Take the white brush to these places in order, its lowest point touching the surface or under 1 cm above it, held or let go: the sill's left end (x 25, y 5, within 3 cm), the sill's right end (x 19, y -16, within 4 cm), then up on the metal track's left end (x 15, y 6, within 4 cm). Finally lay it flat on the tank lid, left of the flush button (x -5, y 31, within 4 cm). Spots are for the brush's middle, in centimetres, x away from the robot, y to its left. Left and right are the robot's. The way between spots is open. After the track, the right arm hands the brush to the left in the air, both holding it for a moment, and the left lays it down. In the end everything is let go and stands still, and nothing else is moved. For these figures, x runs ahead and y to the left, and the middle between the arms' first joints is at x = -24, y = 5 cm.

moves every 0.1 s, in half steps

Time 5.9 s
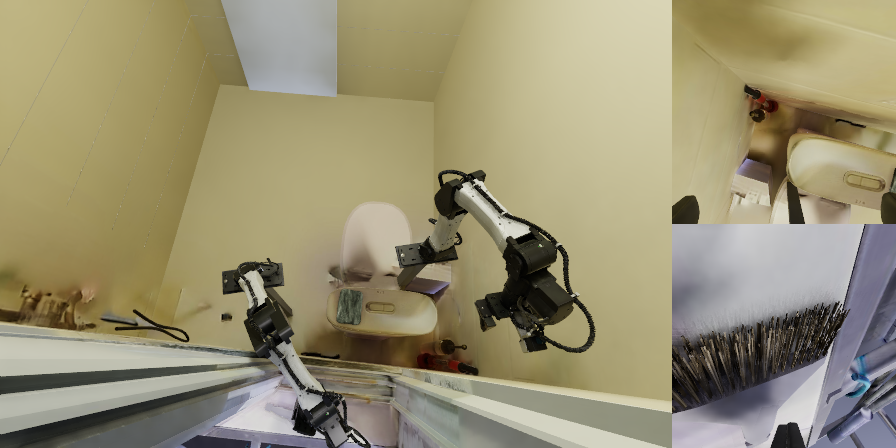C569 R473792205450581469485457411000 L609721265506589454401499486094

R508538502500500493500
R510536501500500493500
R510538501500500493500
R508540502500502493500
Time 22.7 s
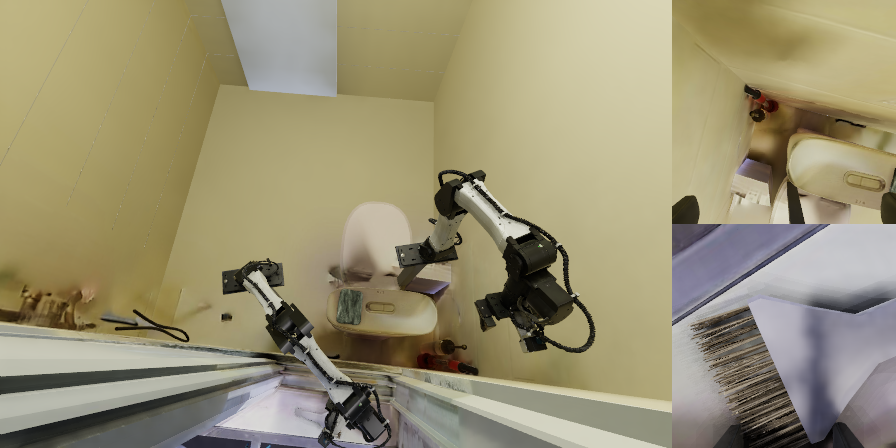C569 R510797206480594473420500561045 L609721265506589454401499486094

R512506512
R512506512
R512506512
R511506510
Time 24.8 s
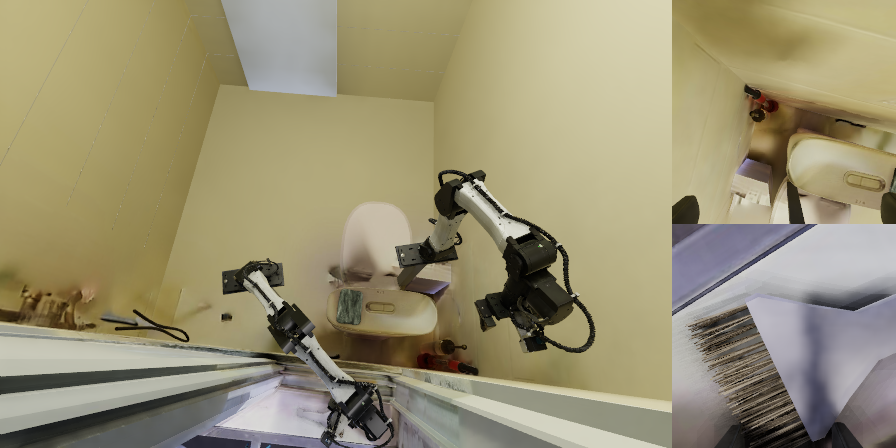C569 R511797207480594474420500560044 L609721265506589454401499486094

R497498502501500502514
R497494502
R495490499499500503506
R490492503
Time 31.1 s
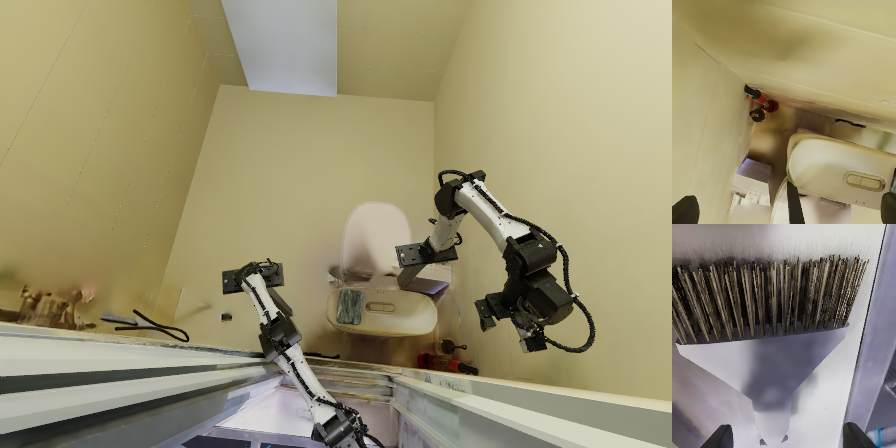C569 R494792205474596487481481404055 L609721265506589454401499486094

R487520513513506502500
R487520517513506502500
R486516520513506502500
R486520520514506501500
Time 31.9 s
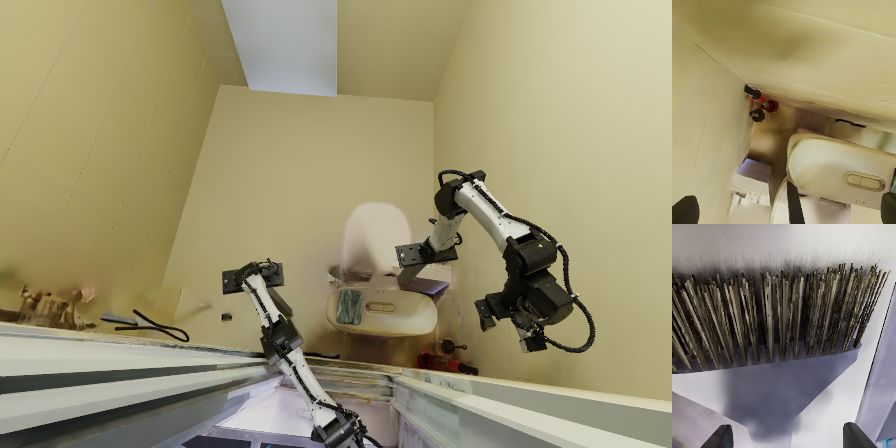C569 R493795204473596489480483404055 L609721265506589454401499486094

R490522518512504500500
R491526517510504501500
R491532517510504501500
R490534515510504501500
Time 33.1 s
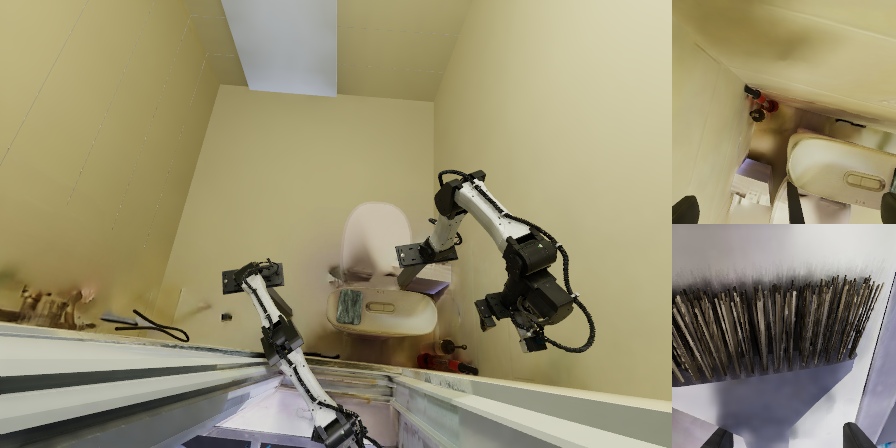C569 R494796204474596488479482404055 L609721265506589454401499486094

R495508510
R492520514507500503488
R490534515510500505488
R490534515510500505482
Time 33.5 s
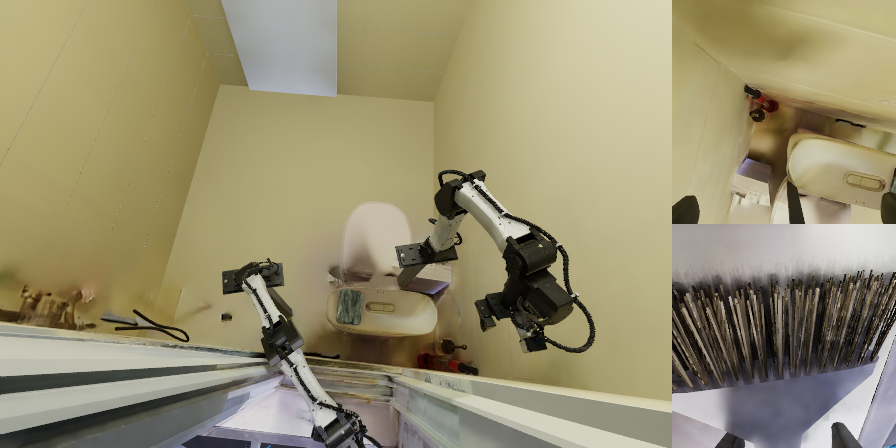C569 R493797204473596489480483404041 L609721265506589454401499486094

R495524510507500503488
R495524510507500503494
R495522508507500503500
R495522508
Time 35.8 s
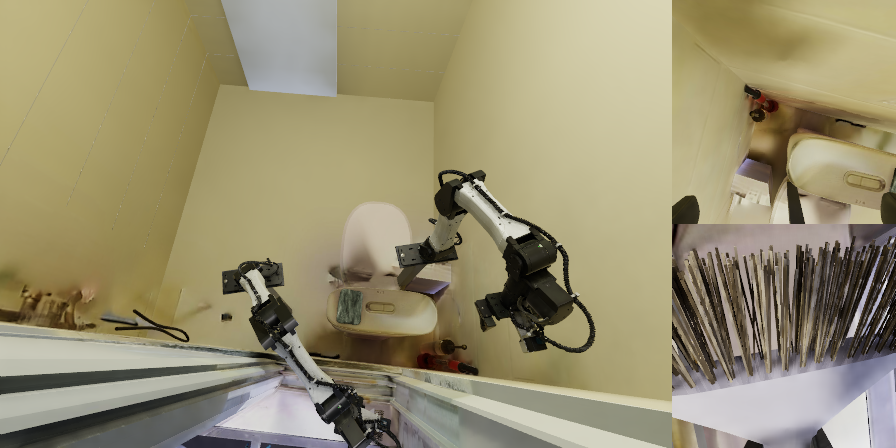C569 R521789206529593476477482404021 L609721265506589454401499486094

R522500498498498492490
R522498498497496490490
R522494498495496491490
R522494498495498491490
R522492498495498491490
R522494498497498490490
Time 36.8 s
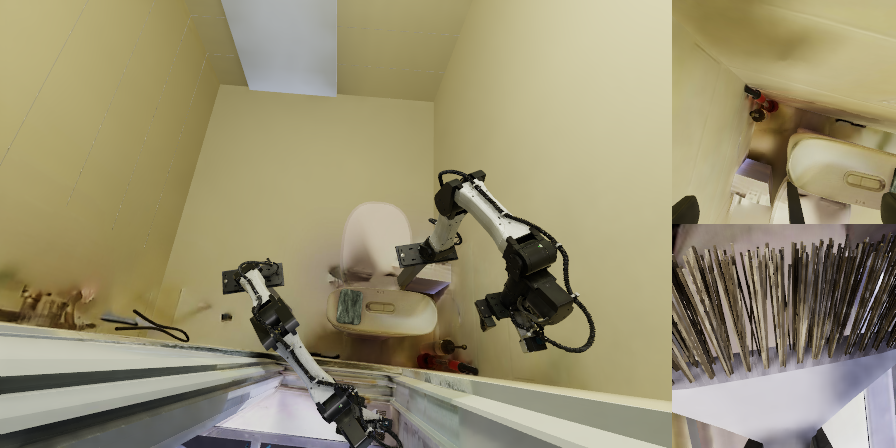C569 R523790206531591474477481405021 L609721265506589454401499486094

R509496504
R505496504
R503496505
R500496504
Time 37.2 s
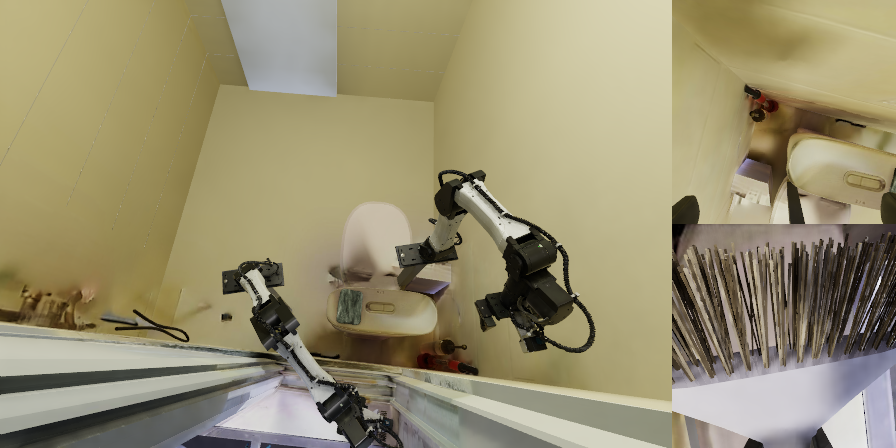C569 R524790205532591474477481405021 L609721265506589454401499486094

R501496506
R489462504496500498490
R478428502491500496490
R429426503483506515490
R382424498475514532490
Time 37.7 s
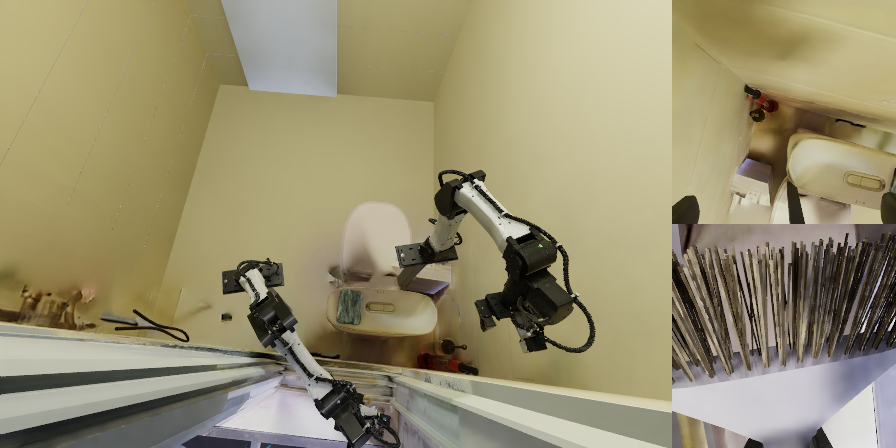C569 R522789208532591474477481405021 L609721265506589454401499486094

R347424487462522549490
R330426474453528561490
R326436462449532566490
R323444457447532567490
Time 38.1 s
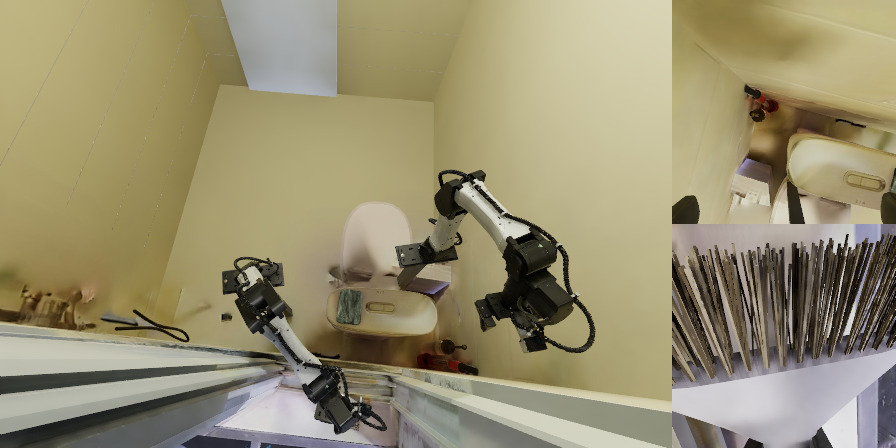C569 R500788212502592461477462410021 L609721265506589454401499486094

R333456463451530562490
R342460466457526556490
R369468469464520545490
R389478471471516534490
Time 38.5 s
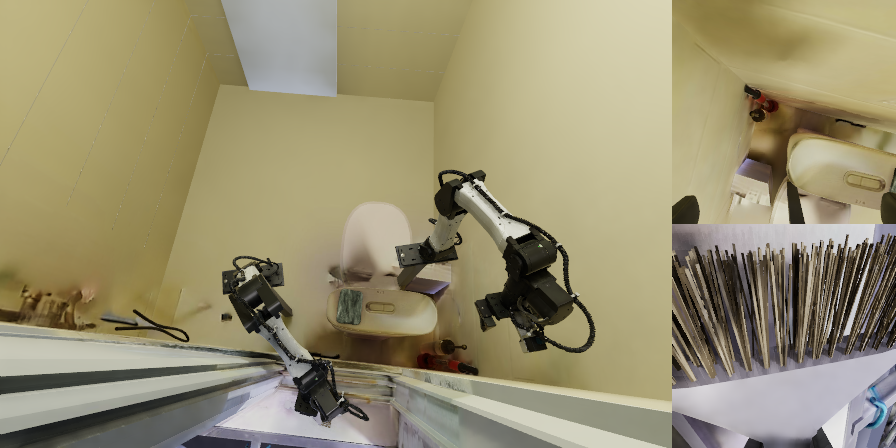C569 R480794213476585453481448417021 L609721265506589454401499486094

R418484477479512524490
R439488483487508517490
R458480481489506513490
R464482482492506514490
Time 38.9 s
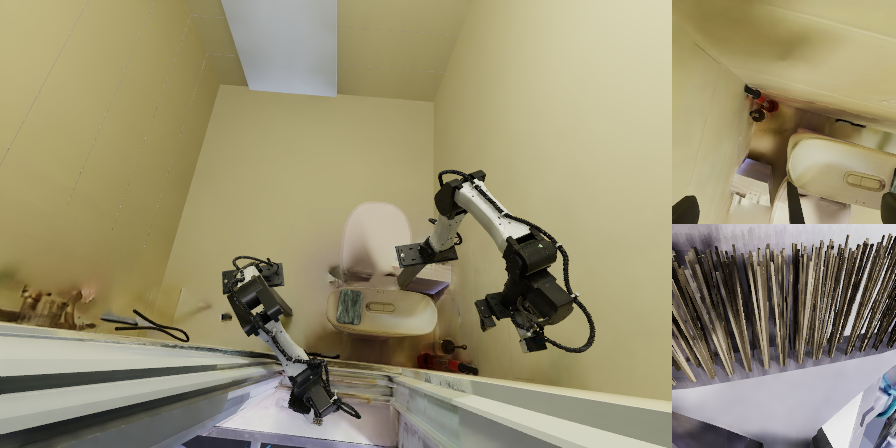C569 R475797213472583451482446418021 L609721265506589454401499486094

R463480485493506516490
R463480485493506516490
R463480485493506516490
R463480485495506515490
R463482485495506515490
R463480485495506515490
R467482487494504513490
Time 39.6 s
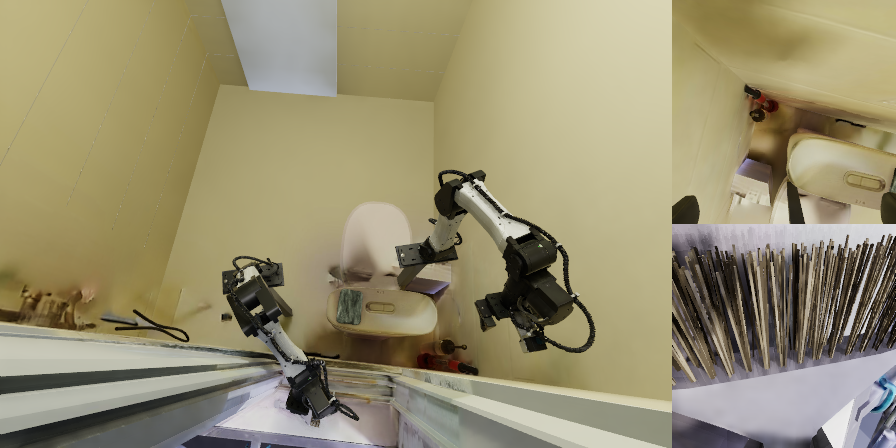C569 R472797212469581451482444419021 L609721265506589454401499486094

R479484492496504509490
R489488497497502507490
R497490499
R500492500
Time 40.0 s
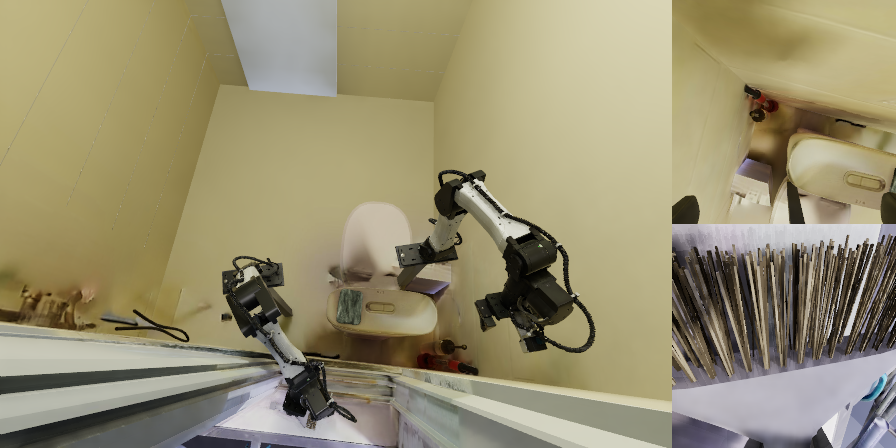C569 R470796211465579450483442420021 L609721265506589454401499486094

R501494502
R503494501
R504494500
R503494498
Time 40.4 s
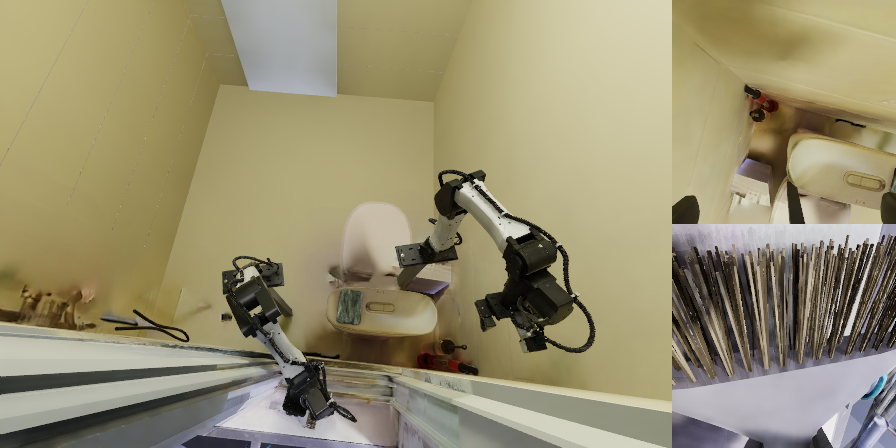C569 R470796211465579450484442420021 L609721265506589454401499486094

R505494497
R505494497
R505494497
R505494497
R503496498
R503496498
R504496500
R502496499
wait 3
R520480507503502489490 L480514505505514490495
R539460514505504478490 L461530509512528481495
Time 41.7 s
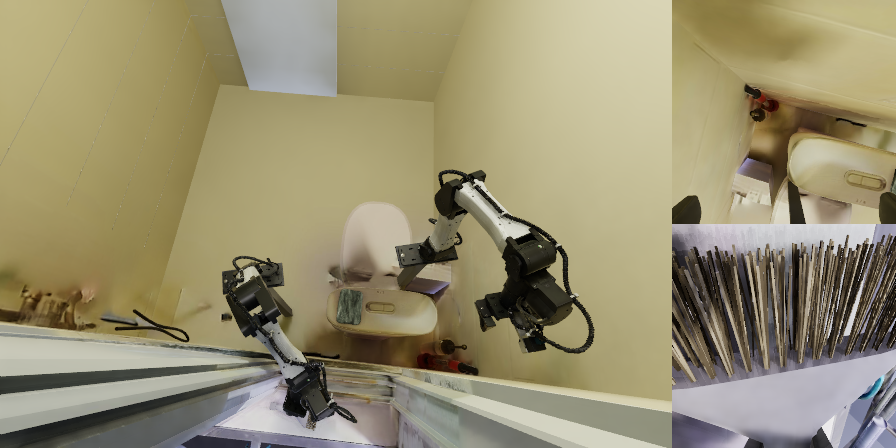C569 R470794211466580451483443420021 L607722265505590456401500488091

R586416495488504453490 L430556519522550466492
R628382479471504431490 L416564527523566453494
R656376488465504418490 L410568533521578445492
R665386503464504412490 L416566532518580440494
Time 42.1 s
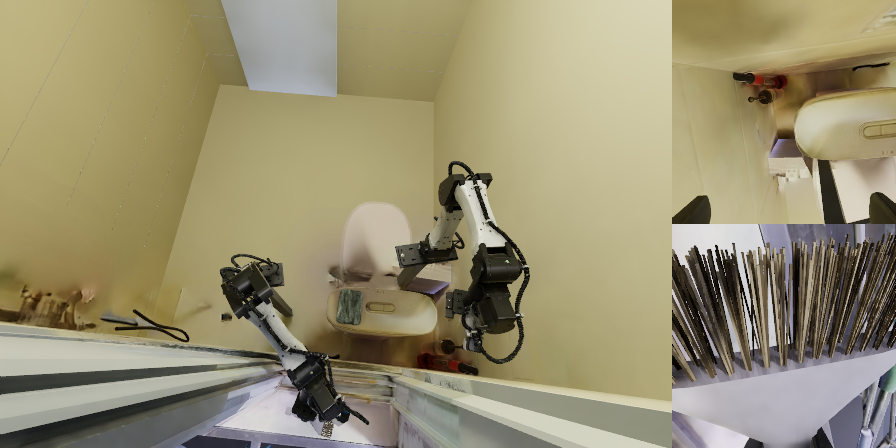C569 R484779209483580442469440426021 L591733268505594467404513523082

R661406520465506411490 L424568529516580441492
R656418530464508412490 L425570526514582442495
R646448550470506422490 L427572525513582443492
R639476568473504432490 L424572525513582443494
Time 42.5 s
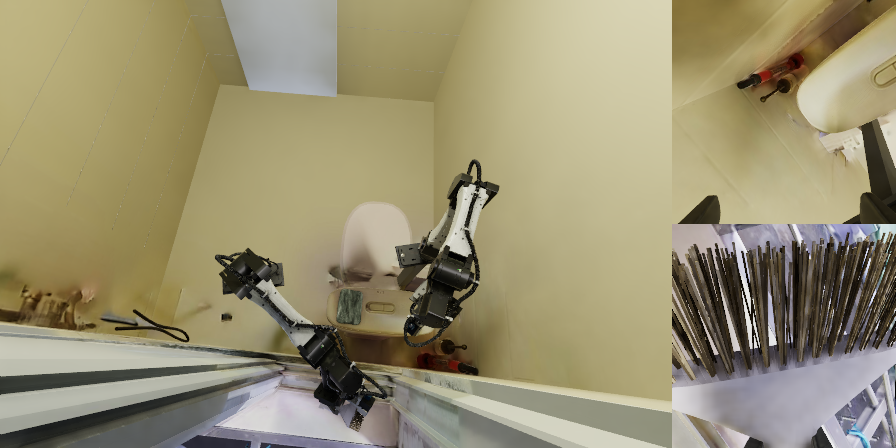C569 R510766216514569429446445436021 L572747275517595474437531571071

R614518565484500449490 L421576524513582443492
R585544556488500465490 L420584522514582442495
R547546523492504475490 L419588525513584443492
R524548502494504483490 L418586526511584444494
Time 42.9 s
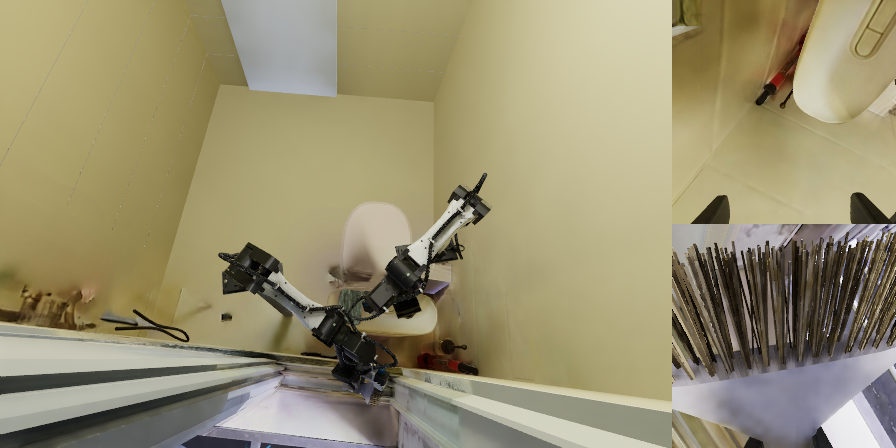C569 R523769227526565428442451435021 L557760281527592473480533592062

R513550490496506489490 L417586529509586445492
R508556490499504494490 L415586530509588445495
R507558491500504496490 L416588534509590445492
R503556493500504496490 L414590535508590444494
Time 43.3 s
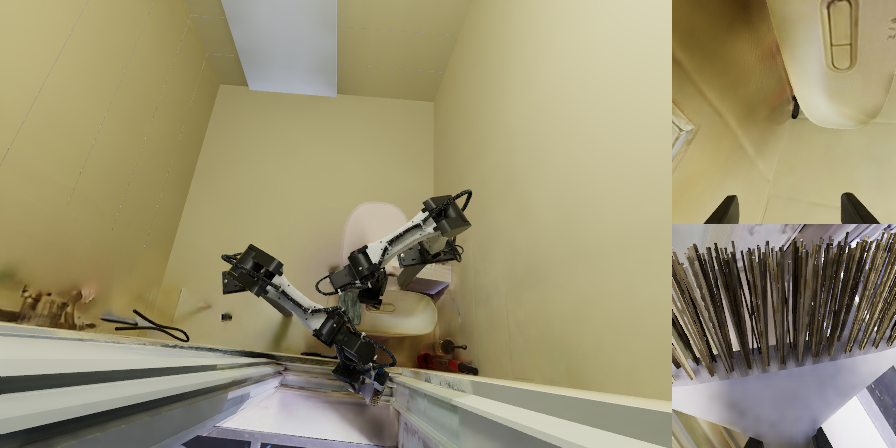C569 R523772226527563427441452436021 L538777289535586464538522590051

R499562498502504499490 L416588534507588445500
R495568503504504502490 L413582534506588448500
R497560502 L425556519502572461500
R497550499 L438536509501558471500
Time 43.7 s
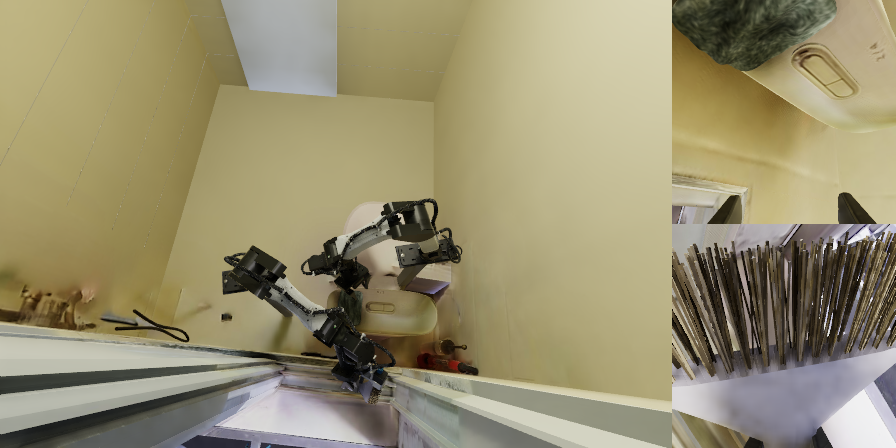C569 R523776227526565428442451435021 L524792297536581453575505566050

R500540496 L468512498498536480500
R500538496 L489500490495520484500
R501538497 L501494490495512487500
R501538497 L505494490495508487500
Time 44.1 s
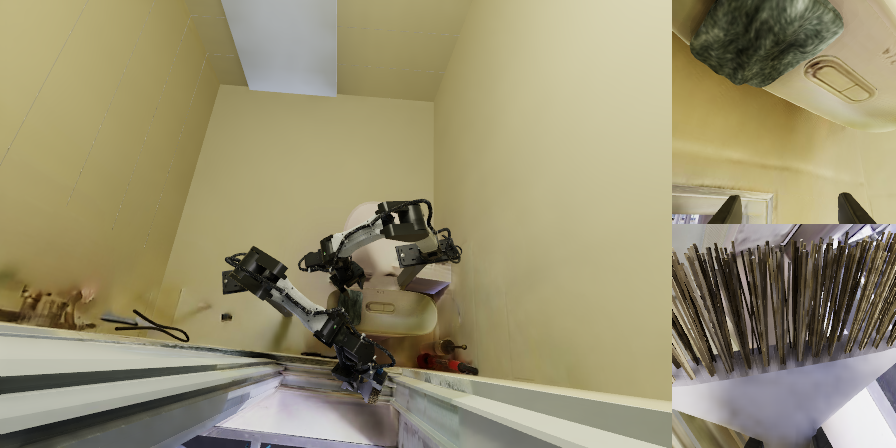C569 R522778227525565428441451435021 L521793298534580451581502559050

R499532498 L505494490496506489500
R501518497 L507494491496506489500
R501514502 L508496493497504490500
R500512504 L510496497497502490500
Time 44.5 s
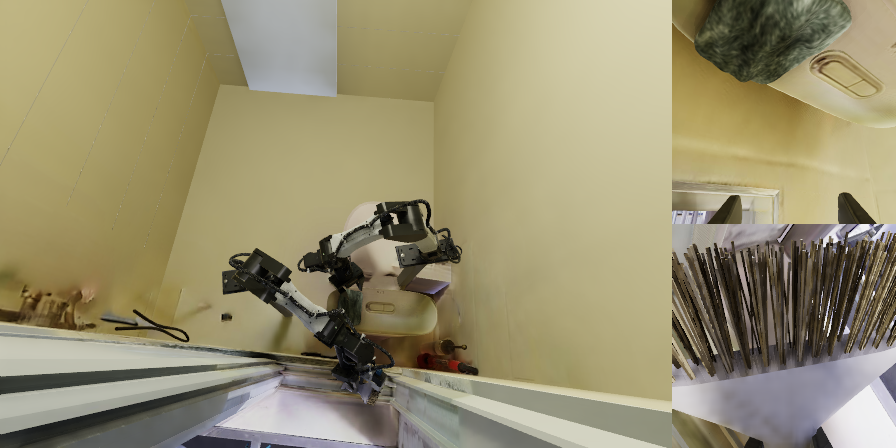C569 R522780226524564427439451437021 L520793297534579449582502557050

R500508504 L511496498499502491500
R500502504 L512496500500500493500
R500502504 L511496503
R500502504 L508498502
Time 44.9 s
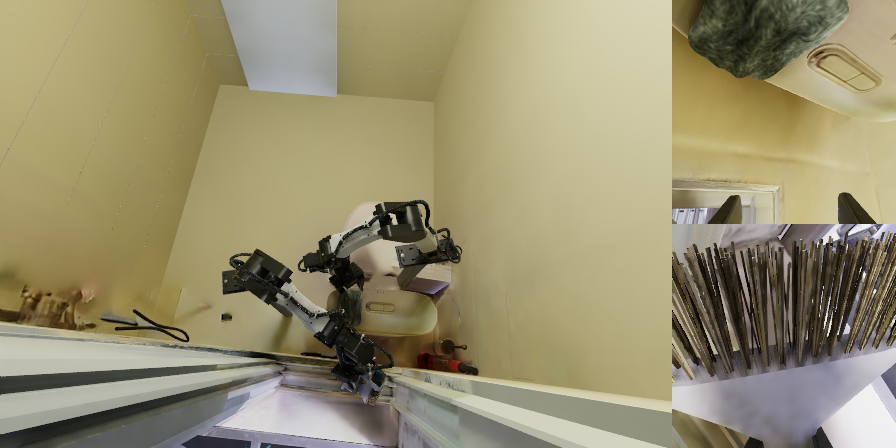C569 R522781226524564427439451438021 L521793296535578448583500556050

R500502504 L505498501
hold
hold
hold
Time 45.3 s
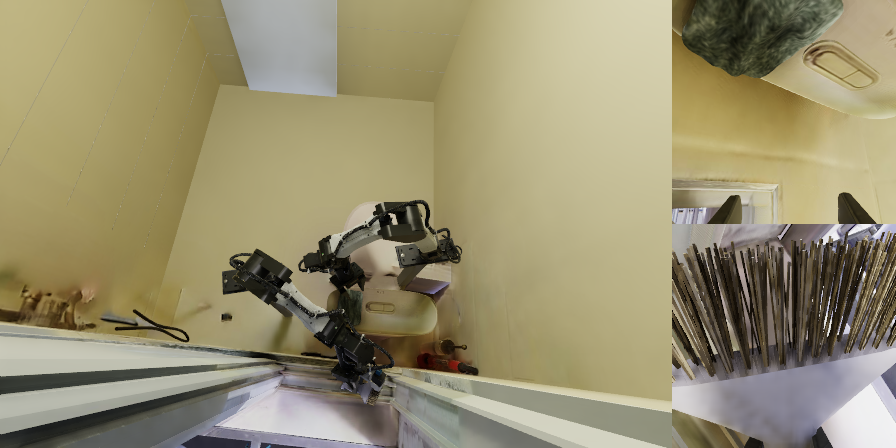C569 R522781226524564427439451437021 L522793296536577448583499556050

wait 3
R500468504505502492490
R500432504507508484490
R494412534522518478490
R491392563536526474490
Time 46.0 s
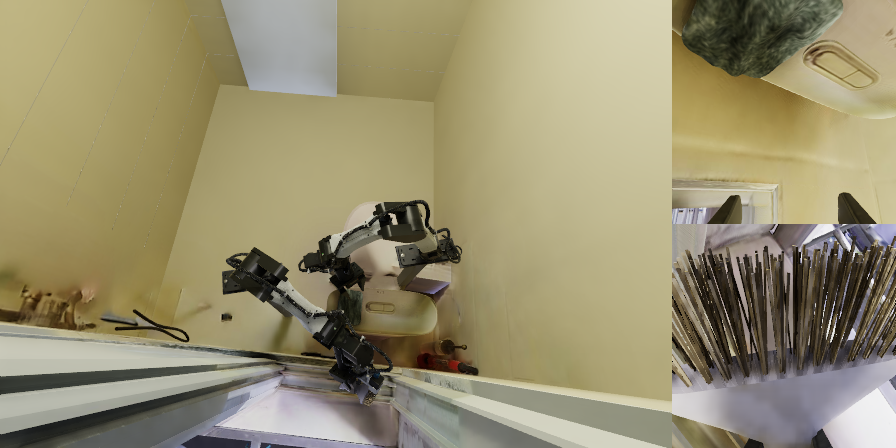C569 R521777227523568430434458438021 L522793296536577448583499556050

R504428619553532480490
R513472653562538491490
R518536666564540510490
R514580664565542526490
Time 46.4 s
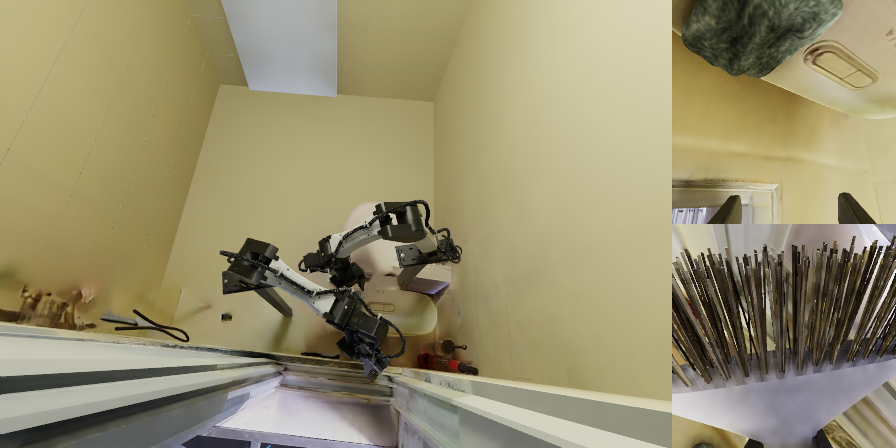C569 R528772250520585451424481437021 L522793296536577448583499556050

R516608651560542538490
R512614644555540544490
R507586629545536540490
R507558613536530537490
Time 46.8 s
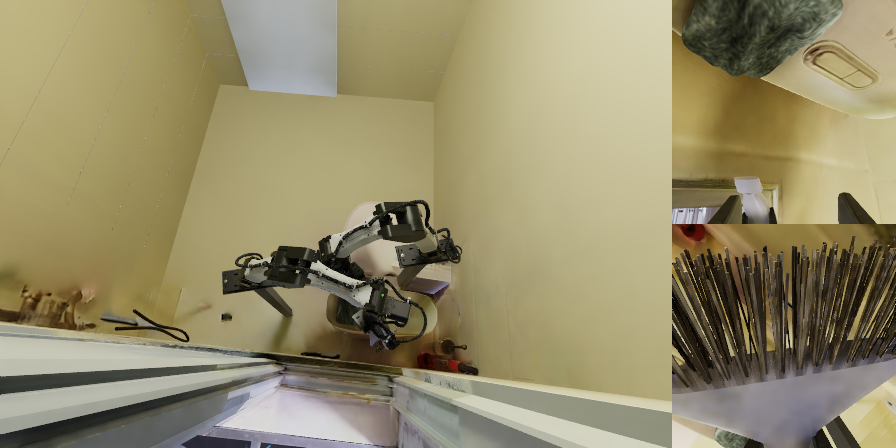C569 R534791274497597477419484444021 L522793296536577448583499556050

R497530581525524530490
R493516558517518525490
R482504532507512519490
R482498513501506513490
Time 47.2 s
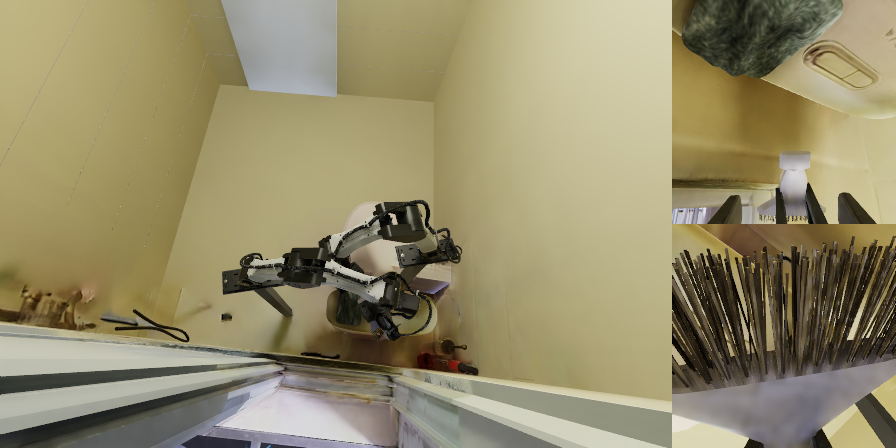C569 R535795283488599488415484449020 L522793296536577448583499556050

R484494505497502511490
R488494500496500509490
R490494499496500509490
R490494499496498509490
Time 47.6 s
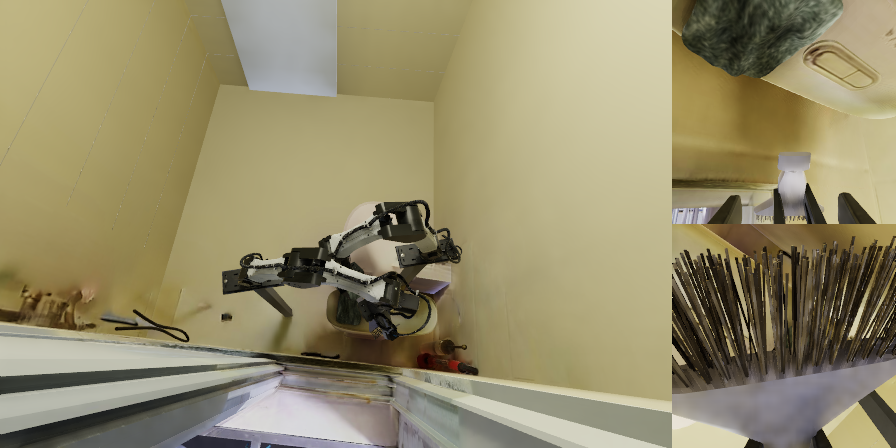C569 R534795283486598489415483451020 L522793296536577448583499556050

R493494497495498508490
R493498497494498506490
R494500494496498505490
R498500492
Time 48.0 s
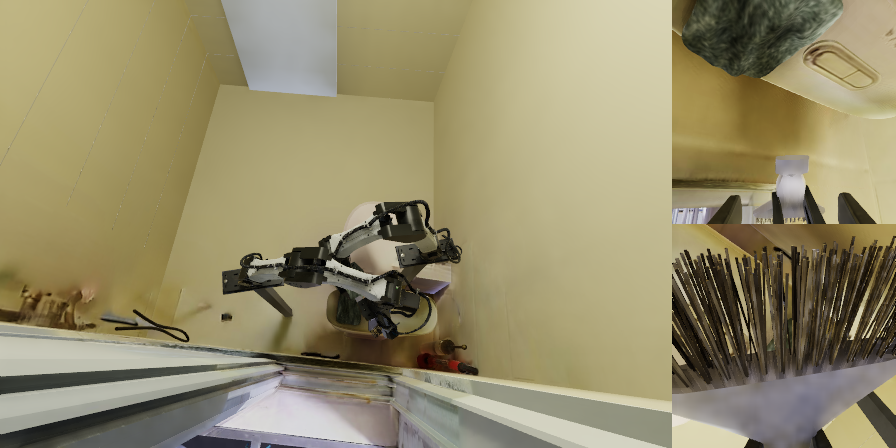C569 R534795284484598489416480450020 L522793296536577448583499556050

R500500493
R501498495
R501498495
hold
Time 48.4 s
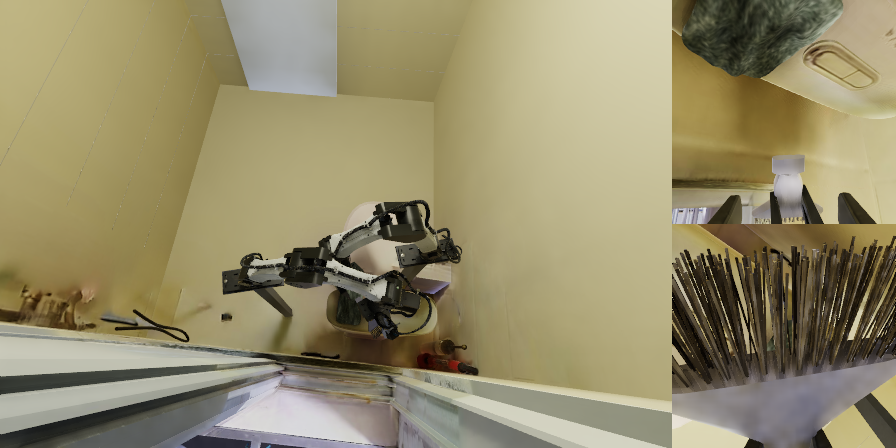C569 R534795283483598488416479450020 L522793296536577448583499556050

hold
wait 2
L502508496498500501494
L507518491497502502494
L512530481493502504500
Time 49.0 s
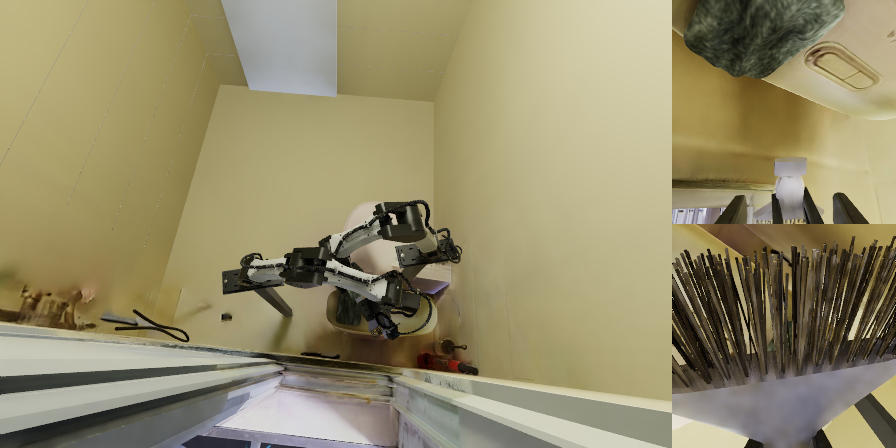C569 R534794283483598487416479450020 L522793296536577448583500556044

L518542475491504505500
L516538472492504502500
L509528472492504502500
L500516477492504502500
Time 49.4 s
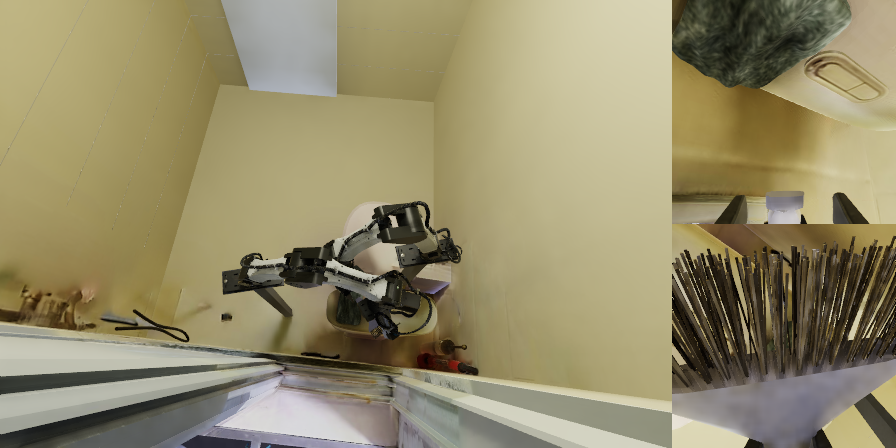C569 R534794283483598487416479450020 L524798294534578447582502557044

L503512482493504500500
L508510486493504497500
L511510487495504496500
L512508488495504496500
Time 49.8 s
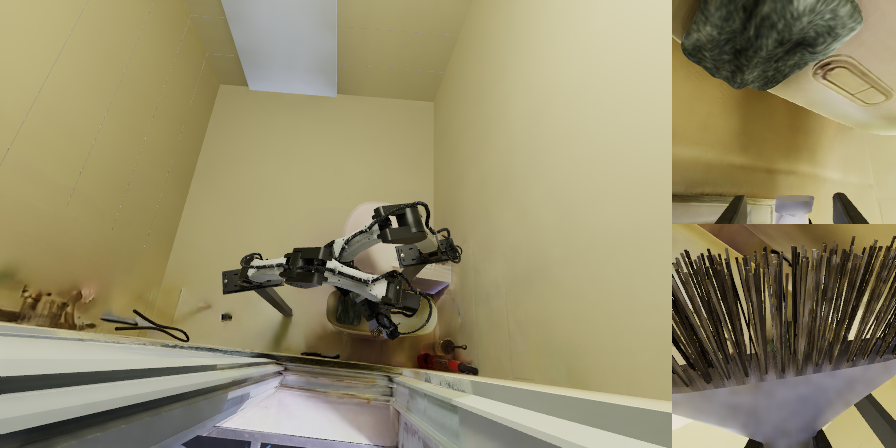C569 R534794283483598487416479450020 L523798294533578447582504557044

L513508487494504494500
L510506489495504496500
L503504493
L502504496
